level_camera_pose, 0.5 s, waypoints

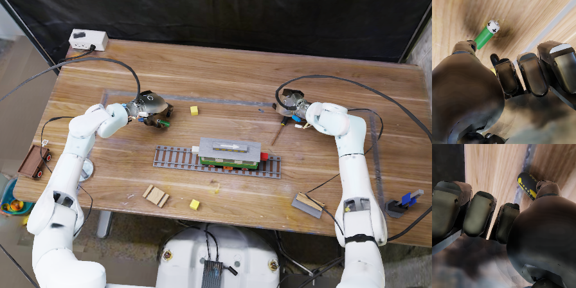R 273 1086 667, 21 93 30, 76 4 -64, 42, tips 33 -132 245, 35 -185 246, 32 -137 144, 51 -142 133, 63 -144 118. L -187 1097 629, 13 99 4, 36 -8 93, 29, tips -42 146 235, -42 184 234, -17 148 143, 1 156 132, 19 161 122. Camera 1135, 0 90 44, 100 0 0
R568771417521593530576504436042t500500500i500500500m500500500r500500500l500500500 L453774407513599504536492593029t500500500i500500500m500500500r500500500l500500500

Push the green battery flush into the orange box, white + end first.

R568771417521593530576503436043t500499500i500501500 L451782409512599505535492593022t501503499i501498499
